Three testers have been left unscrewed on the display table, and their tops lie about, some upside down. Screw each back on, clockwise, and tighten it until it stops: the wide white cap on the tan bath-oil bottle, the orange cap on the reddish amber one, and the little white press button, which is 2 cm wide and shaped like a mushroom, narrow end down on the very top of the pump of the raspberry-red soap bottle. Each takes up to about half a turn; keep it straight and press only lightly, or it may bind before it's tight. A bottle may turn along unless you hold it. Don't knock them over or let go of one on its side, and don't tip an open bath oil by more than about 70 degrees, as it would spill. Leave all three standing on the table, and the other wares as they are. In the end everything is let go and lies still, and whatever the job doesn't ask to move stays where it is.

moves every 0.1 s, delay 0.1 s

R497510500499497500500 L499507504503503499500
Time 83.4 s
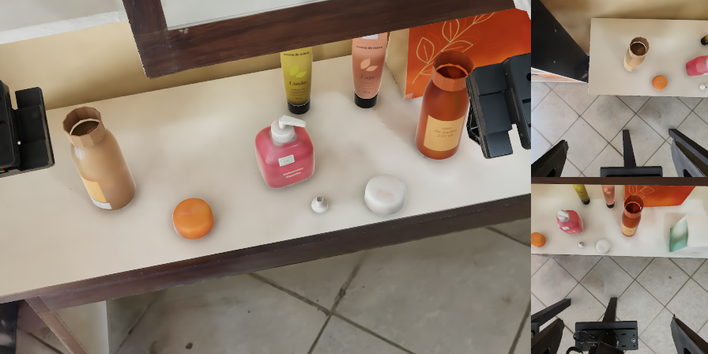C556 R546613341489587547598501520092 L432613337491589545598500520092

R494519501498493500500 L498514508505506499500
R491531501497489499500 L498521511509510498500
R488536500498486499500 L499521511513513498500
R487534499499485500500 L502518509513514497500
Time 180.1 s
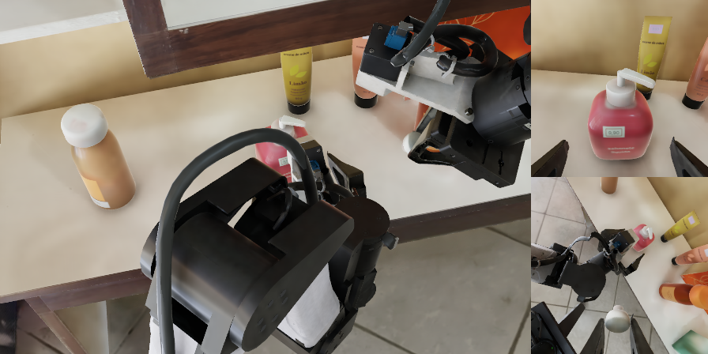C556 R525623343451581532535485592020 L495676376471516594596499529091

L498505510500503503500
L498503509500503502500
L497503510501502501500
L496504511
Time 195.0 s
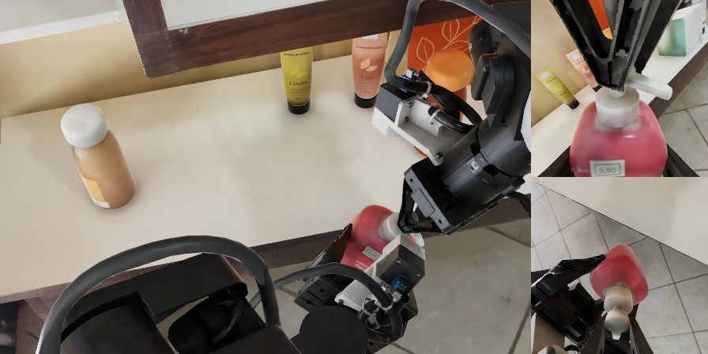C556 R526651340458590509578530555020 L518666341540518590580541457068

R500503500485532502490 L501497500
R501501500489524501490 L501497500
R502499500494516499490 L501497500
R502499500497509499490 L501497500
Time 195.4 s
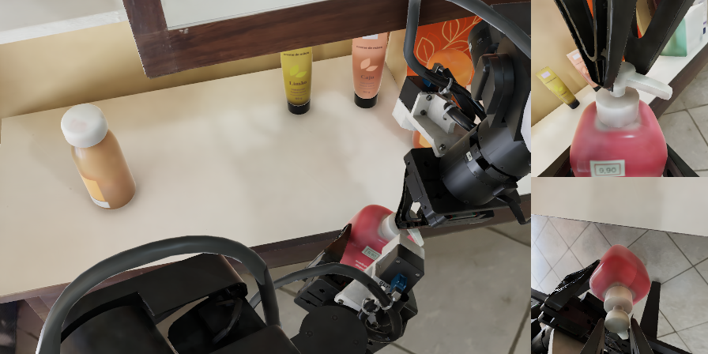C556 R526651340458590509588538529020 L518666341539518590580541457068

R502499500499505498490 L501497500
R502499500500503498490 L501498500
R502500500500503498490
hold
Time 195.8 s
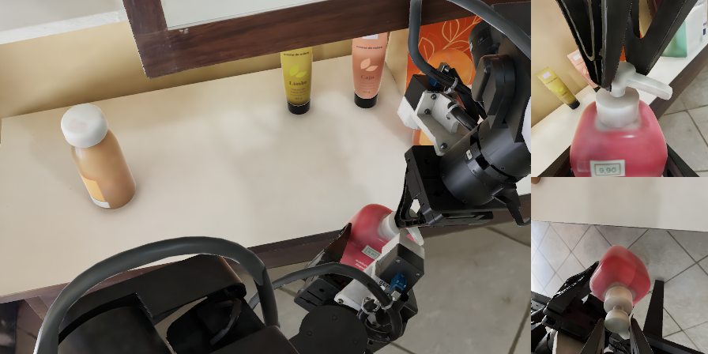C556 R526651340458590510589539525020 L518666342540517590581540457068

R502501500
R502501500
R502501500
R502501500
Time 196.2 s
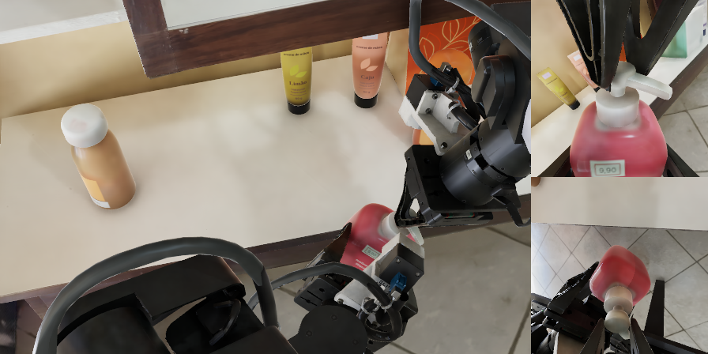C556 R526651340458590511589539523020 L518665342540517590581540457068

R502501500
R502501500
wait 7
R501501500500500499514
R501501500500500499509
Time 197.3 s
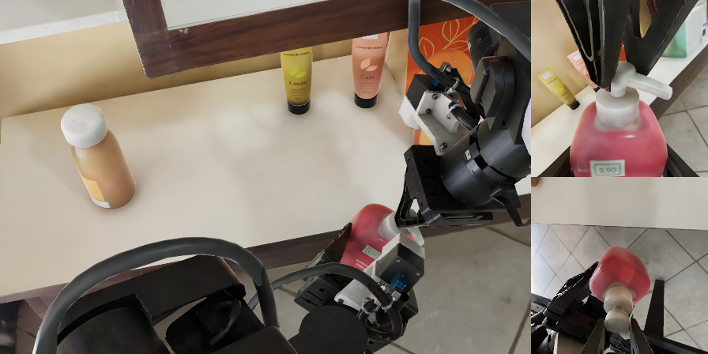C556 R526651340459590511589538523020 L518665341540517590581540457068

R501501500499500499506
R498499500 L497506502
R497498500 L496507503498498502490
R497498500 L496507503498498502490
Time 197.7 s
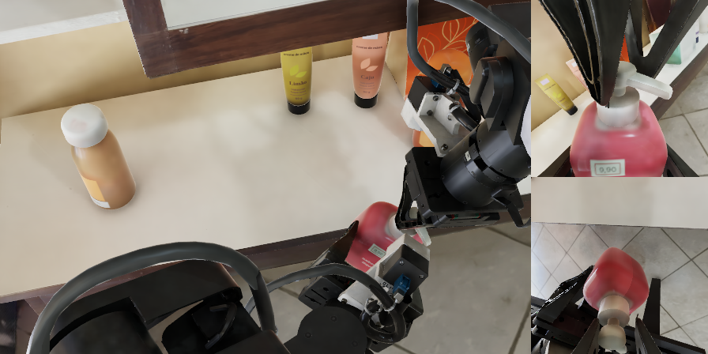C556 R527651340461592511591536523029 L519663341543515589580540455068

R497498500 L497506502
R495496502503493502500 L497506501
R494494504506486501500 L497505501
R494494504507486501500 L497504501
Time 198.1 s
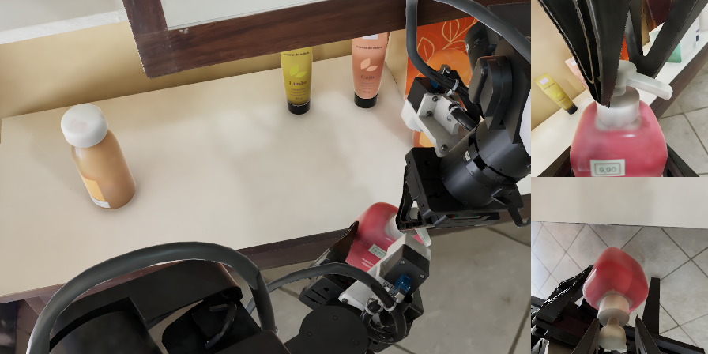C556 R527652340462592510590535524028 L519664341542516589580540455068

R494493504514470500500 L497504501
R495492504521455498500 L498503501
R495492504527442497500 L499503500
R495492504530435497500 L499503500
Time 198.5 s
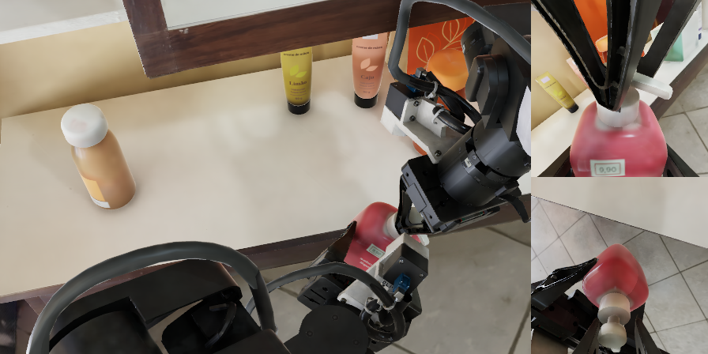C556 R526652340461592508581529552028 L519664341541516590580540456068

R495491505525452497500 L500502500
R495491505520470498500 L500502500
R495491505514485500500 L500502499
R496492502509492501500
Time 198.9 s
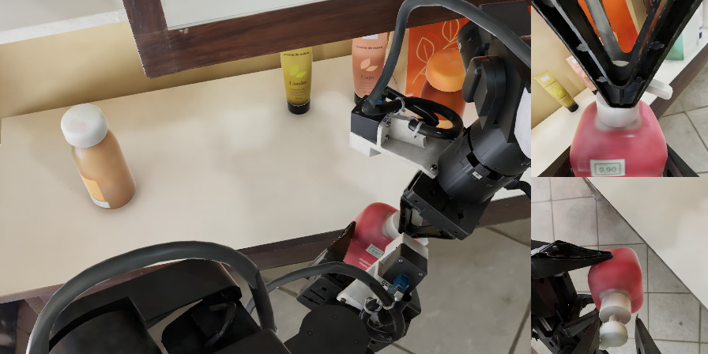C556 R526652341462592511552512585028 L519665341541517590580540456068

R497495500505495501500
R496496500503496502500
R496496500503497502500
R496496500503497502500
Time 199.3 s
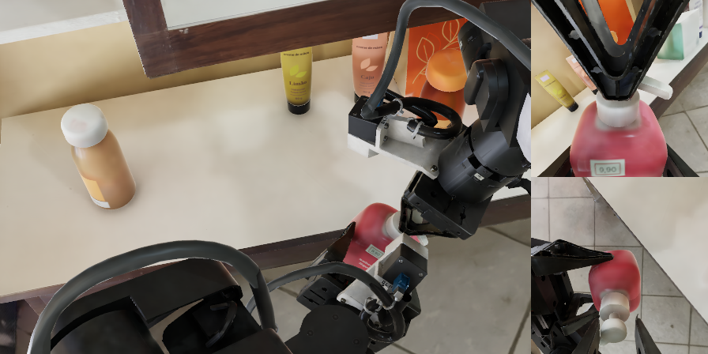C556 R526651341462592513549508587028 L519665341541517590580540456068

R496496500502498502500
R497497499
R497498499
R497498499
